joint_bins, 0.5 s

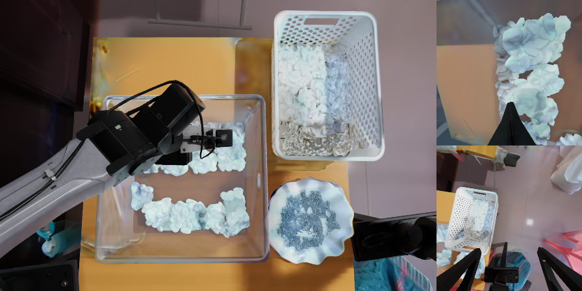R joints -13 76 98 -83 -6 -12, 278 -448 319, 47 1 -88, 1 -100 0, 92. L joints -54 119 90 -43 1 44, 272 27 60, 17 -25 -95, -97 12 -20, 0. Camera 165 -30 651, 13 -1 -99, -13 -99 0

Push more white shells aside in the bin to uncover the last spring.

128 128 128 128 128 128 255 128 138 148 99 151 133 0
